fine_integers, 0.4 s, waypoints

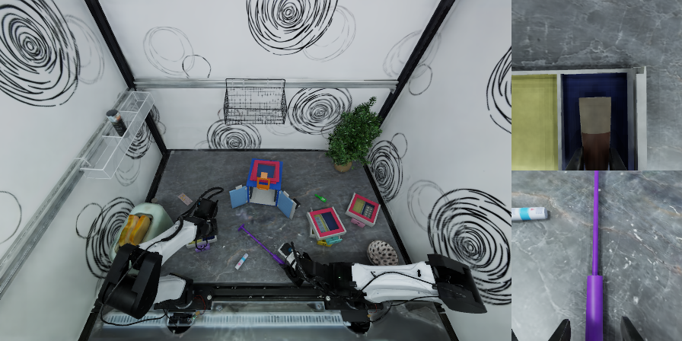R 113 -64 49, 48 55 -68, 75 -66 0, 39. L 255 259 28, 34 9 -94, 26 -97 0, 18. Camera -126 52 888, 64 0 -77, 0 -100 1
11336,-6443,4939,-23794,-10816,-10278,3941,25509,25935,2780,-30231,-3984,-5434,1788

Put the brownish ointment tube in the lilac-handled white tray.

11338,-6439,4945,-23801,-10805,-10302,4000,25425,26140,2362,-30269,-3914,-5190,1120
